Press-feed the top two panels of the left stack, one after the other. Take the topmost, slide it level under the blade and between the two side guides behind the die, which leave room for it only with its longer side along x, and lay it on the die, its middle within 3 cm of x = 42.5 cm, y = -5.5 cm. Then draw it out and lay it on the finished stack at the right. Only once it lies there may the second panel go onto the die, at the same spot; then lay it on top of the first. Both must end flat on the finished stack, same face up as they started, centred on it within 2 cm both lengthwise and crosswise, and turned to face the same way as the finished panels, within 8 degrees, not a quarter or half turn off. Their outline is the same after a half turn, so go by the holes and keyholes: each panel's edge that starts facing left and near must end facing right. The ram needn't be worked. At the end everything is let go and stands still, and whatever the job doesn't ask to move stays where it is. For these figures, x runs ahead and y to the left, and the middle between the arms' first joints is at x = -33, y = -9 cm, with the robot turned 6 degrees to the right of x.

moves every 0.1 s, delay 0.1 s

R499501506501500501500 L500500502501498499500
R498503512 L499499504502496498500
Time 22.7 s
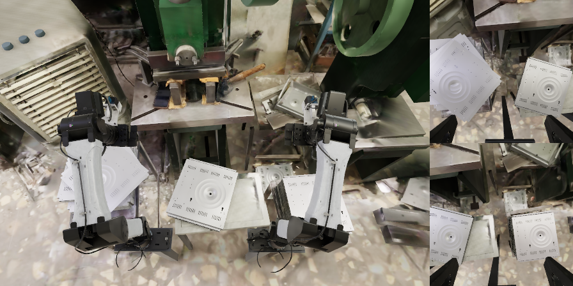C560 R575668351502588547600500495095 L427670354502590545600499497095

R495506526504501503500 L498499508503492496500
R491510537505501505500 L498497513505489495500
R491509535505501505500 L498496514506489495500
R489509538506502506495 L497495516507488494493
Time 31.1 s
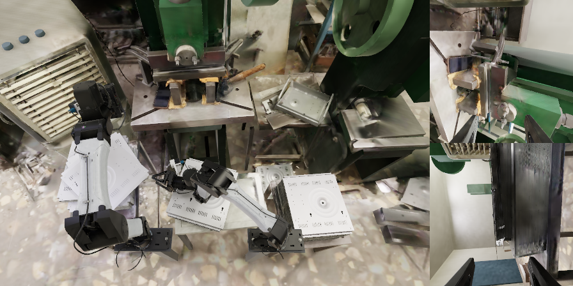C560 R434756350402507517506600498060 L419653391493540591492408539052

hold
hold
hold
hold
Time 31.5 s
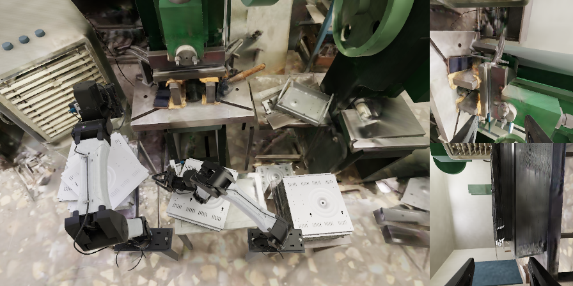C560 R434757350402506517505600498060 L419654391493540591492408539052

hold
hold
hold
hold
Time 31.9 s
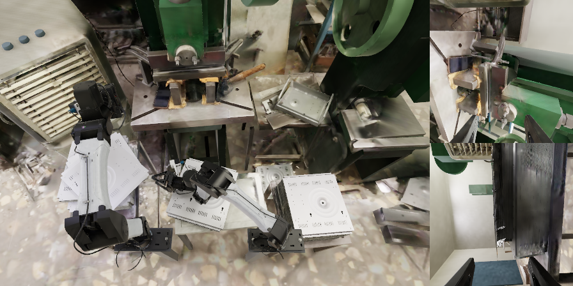C560 R434756350402505518505600499060 L419654391493540591492408539052

hold
R495501501
R489501502
R478503504
R471506505
R468511506497499497500
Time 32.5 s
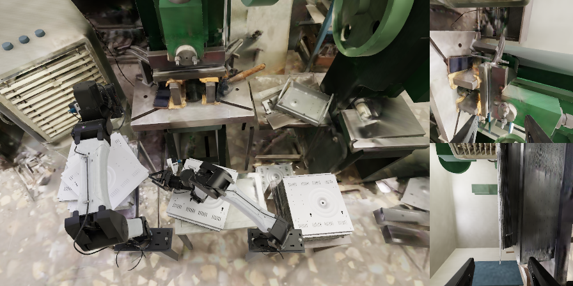C560 R428754351401501517501600502060 L419654391493540591492408539052

R470515506496500495500
R480523505496500494500
R490529504496501494500
R497532502496501494500
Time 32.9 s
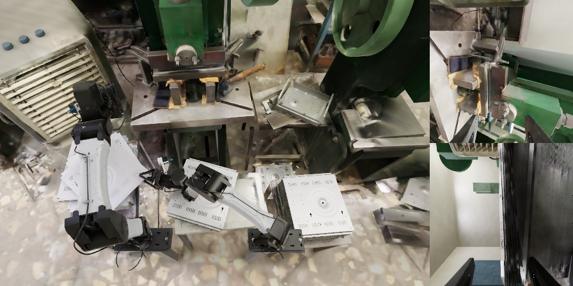C560 R419756353401501516501600501060 L419654391493540591492408539052

R501531501497501495500
R503520500498500496500
R503510500
R510507499
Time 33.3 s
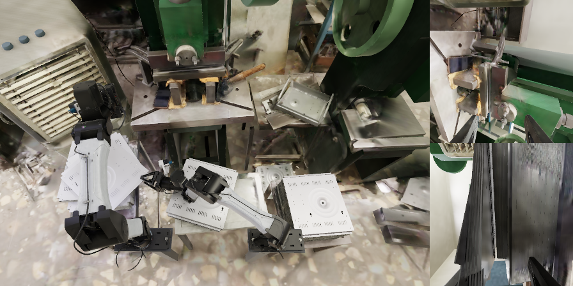C560 R419762353401503517503600500060 L419654391493540591492408539052

R517507497
R523507496
R525507495498500497500
R525506497497500496500
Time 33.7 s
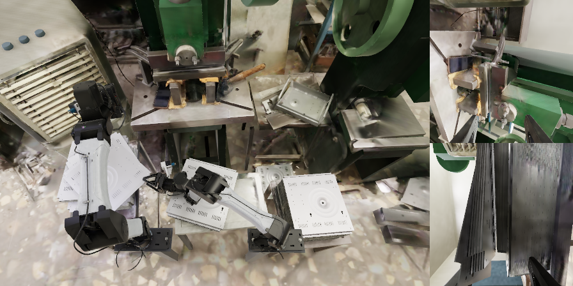C560 R424762350401501517501600501060 L419654391493540591492408539052

R525506499497500496500
R520505501497499495500
R515505502497499495500
R509500503497499496486
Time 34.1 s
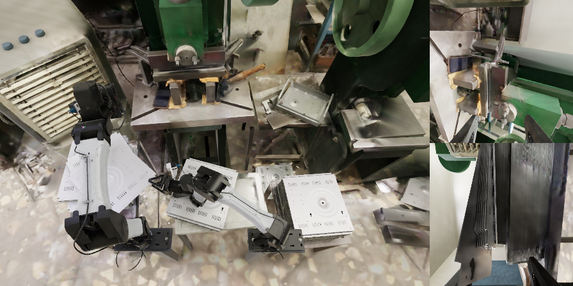C560 R429762349401501517501600501060 L419654391493540591492408539052

R506495503497499497486
R505492503497500497478
R505490503497500497485
R504487504497500497478
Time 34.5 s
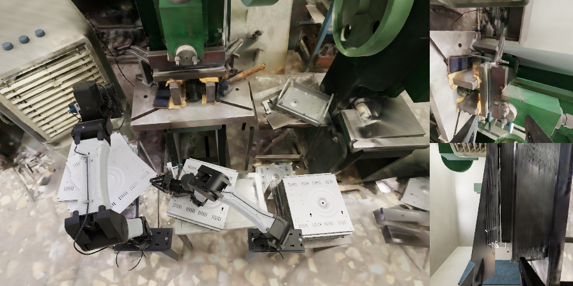C560 R430759349401499517499600502036 L419654391493540591492408539052

R504485504497500498485
R503485505497500498475
R502486505498500499482
R502492506497500498495
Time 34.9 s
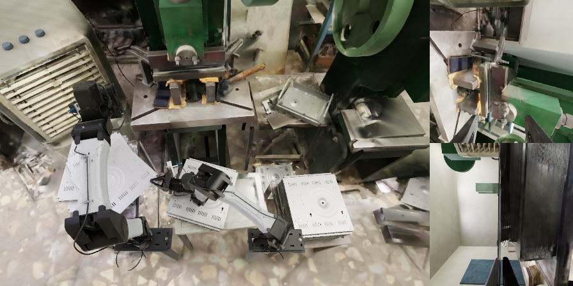C560 R430755348401498517498600502004 L419654391493540591492408539052

R502495505497500498500
R502489505497500498500
R502484506498500498500
R502470506498500498498
R501457506
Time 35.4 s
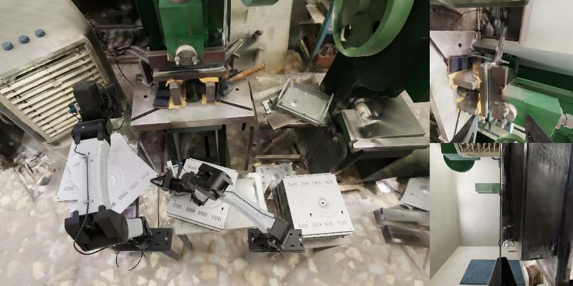C560 R431754348401499517499600501002 L419654391493540591492408539052

R500442507
R499431507
R499421508502500504498
R498412508504500507498
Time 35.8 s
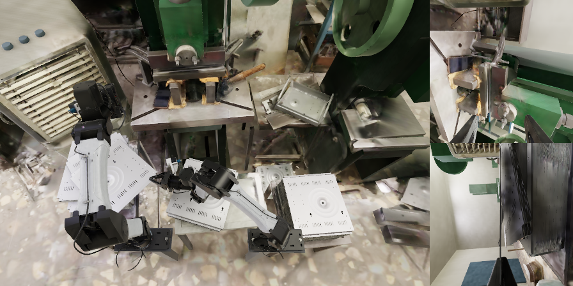C560 R432746348402508517507600494002 L419654391493540591492408539052

R498422508506500509498
R498423508508500511498
R499424507509500512498
R500433506508500512498
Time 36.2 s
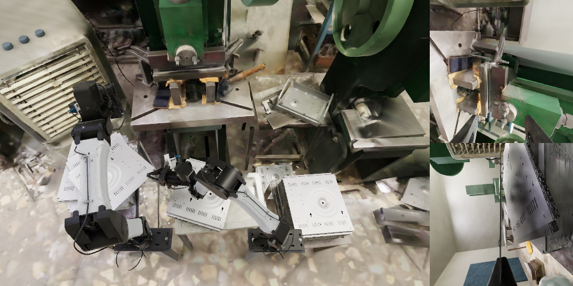C560 R431738348402511516510599492002 L419654391493540591492408539052

R500436507509500513498
R499438507510500514498
R499440507510500513498
R499439507510500514498
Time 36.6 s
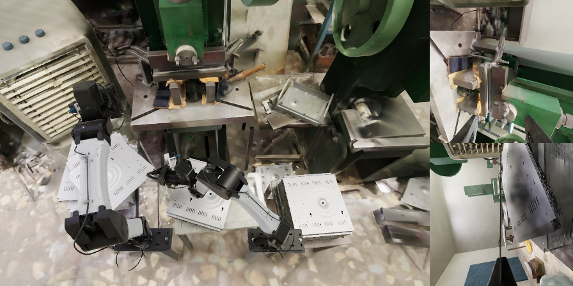C560 R431737348402513516512599490002 L419654391493540591492408539052

R499438507511500514498
R499439507511500514498
R499447504510499513498
R498460501508499511498
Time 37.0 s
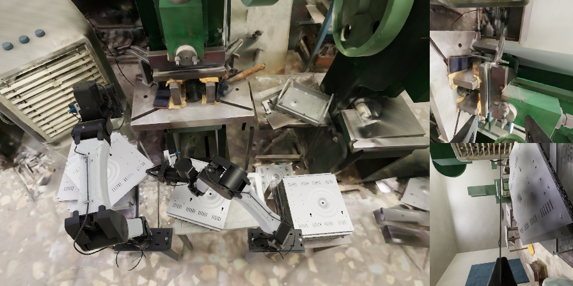C560 R431728351402506518506600494002 L419654391493540591492408539052

R498477498506499507498
R499491497503499503498
R499499498
hold
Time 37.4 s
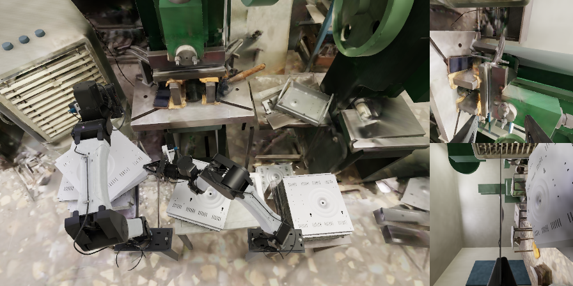C560 R431722350401499517499600499002 L419654391493540591492408539052

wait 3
R503498504500502500498
R507495507
R517487514500506500498
R526480521501509500498
R534473527501512500498
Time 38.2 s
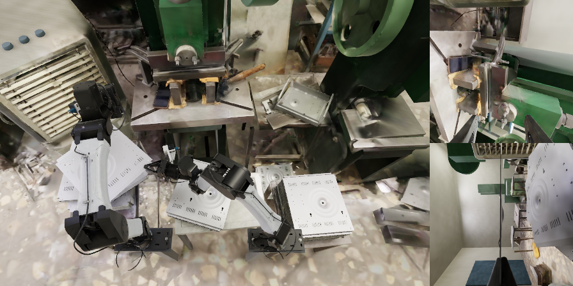C560 R433721351402500518500600499002 L419654391493540591492408539052

R536472530501513500498
R535477529500513499498
R536484526499513498498
R537491523498513496498
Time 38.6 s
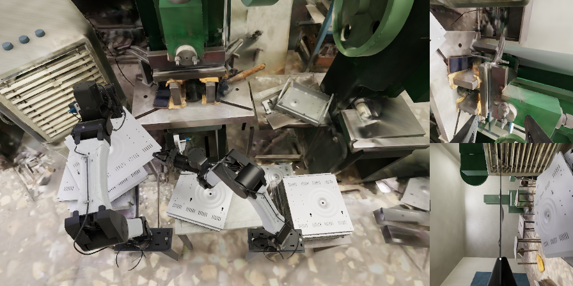C560 R445707360405495530495600503002 L419654391493540591492408539052

R538495521497513496498
R539495520497513496498
R540493520497514496498
R541492519497514496498
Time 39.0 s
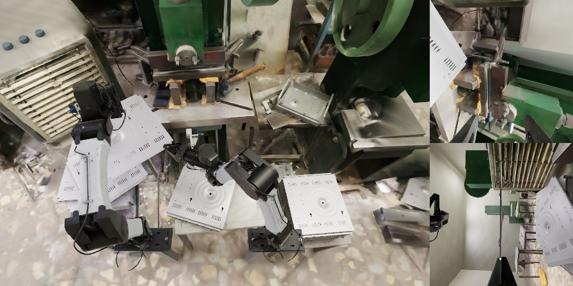C560 R457702366409496541496600503002 L419654391493540591492408539052

R543493517498514496498
R544495515498514497498
R544499514497514496498
R545502512497515496498
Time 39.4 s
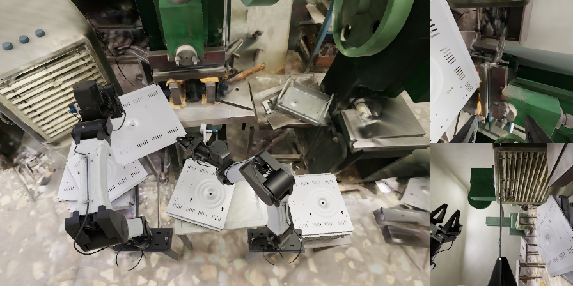C560 R470696370415495552496600504002 L419654391493540591492408539052

R546503510497515496498
R547504509497515497498
R547505508497515497498
R547506506497515497498
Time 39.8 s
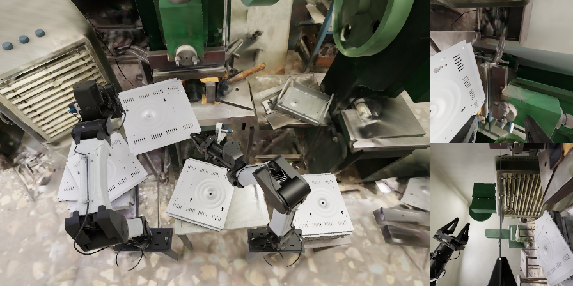C560 R485693372423495563497600505002 L419654391493540591492408539052

R544508504496514497498
R533509504496511497498
R527511503496510497498
R523512502496508497498
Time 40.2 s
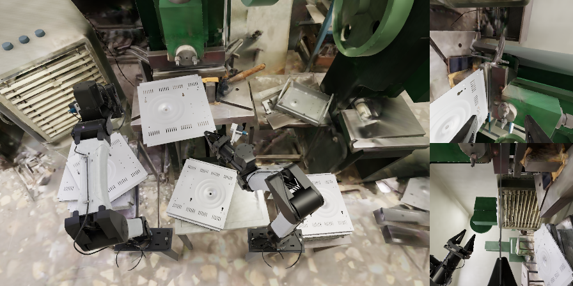C560 R496691372430495571498600505002 L419654391493540591492408539052

R522514501496508496498
R520513502496507497498
R517512503497507497498
R515512503497506497498
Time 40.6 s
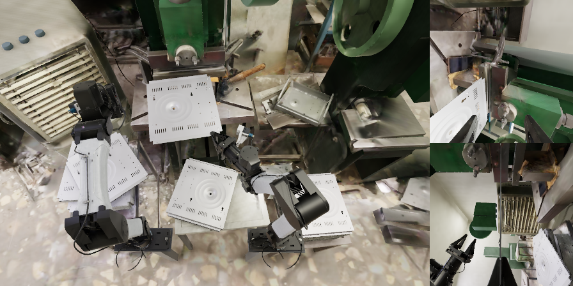C560 R502691372435495576499600505002 L419654391493540591492408539052

R514512502497505497498
R513510502497505497498
R513510502497505498498
R512510502497505498498
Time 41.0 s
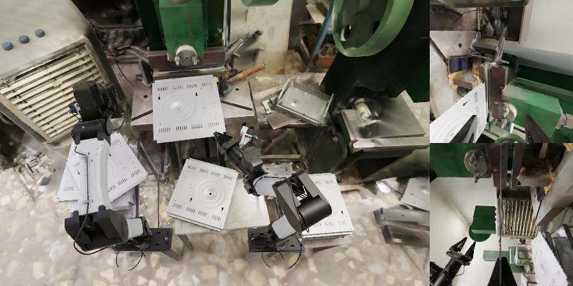C560 R505691371437495578499600505002 L419654391493540591492408539052

R509512503496504498498
R507511503496504498498
R505510503497503498498
R505510503497503498498
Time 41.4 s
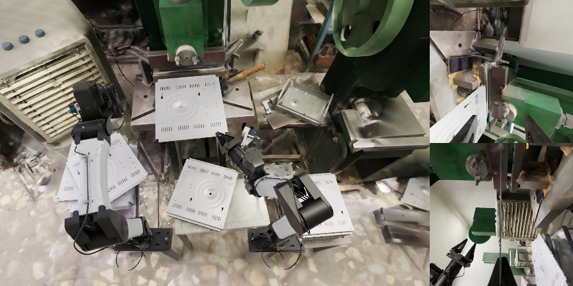C560 R506692371438496579499600505002 L419654391493540591492408539052

R504511503497502498498
R504511503497502498498
R504511503497502498498
R503510502497502498498
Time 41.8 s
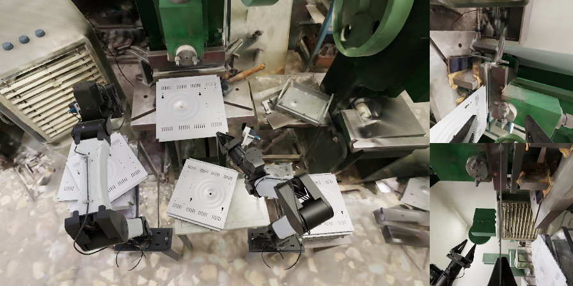C560 R507692371439496579500600505002 L419654391493540591492408539052

R501509502497501498498
R500507501
R499504501
R499502501
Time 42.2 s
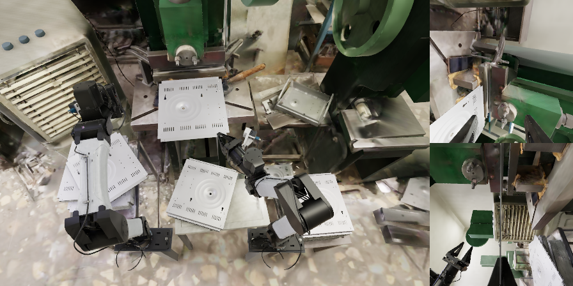C560 R507694372440499580501600502002 L419654391493540591492408539052

hold
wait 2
R499500505
R499500509
R498498520
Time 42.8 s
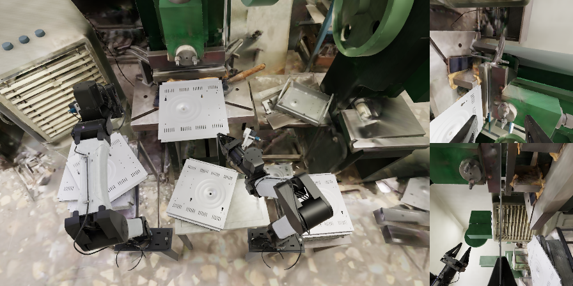C560 R508696373441502581503600500002 L419654391493540591492408539052

R497493529
R496488536503499502498
R495488537503499502498
R495494532502498502498
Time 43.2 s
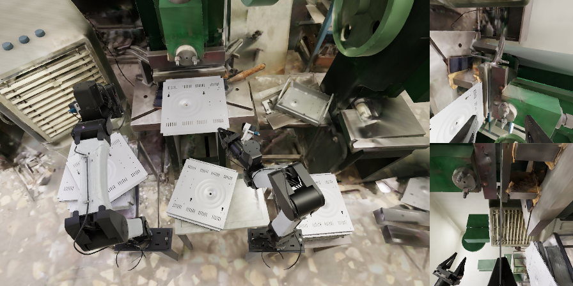C560 R508697383443502582503600500002 L419654391493540591492408539052

R494500527501498502498
R495506519499497501498
R494506513499497502498
R495505512498497501498
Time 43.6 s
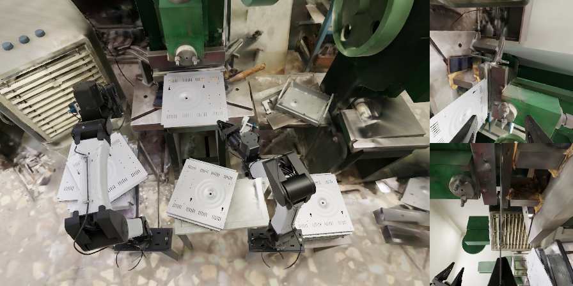C560 R508699391442501582502600500002 L419654391493540591492408539052

R495506513498498501498
R496505517498498501498
R496504520498498501498
R496502526
